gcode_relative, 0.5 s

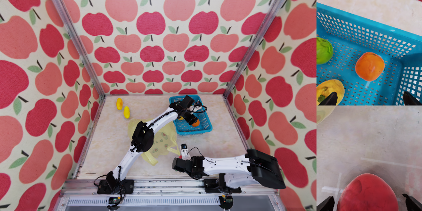R 133 -98 38, 49 7 -87, 15 -99 1, 93. L 405 -179 138, 29 -58 -76, -89 -45 1, 88. Camera -115 58 891, 64 0 -77, -1 -100 -1

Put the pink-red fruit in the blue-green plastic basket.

T1 G91 G1 X0.0 Y0.0 Z0.0 A0.0 B0.0 C0.0 S34.0
T2 G91 G1 X0.0 Y0.8 Z-0.2 A0.0 B0.0 C0.0 S88.1
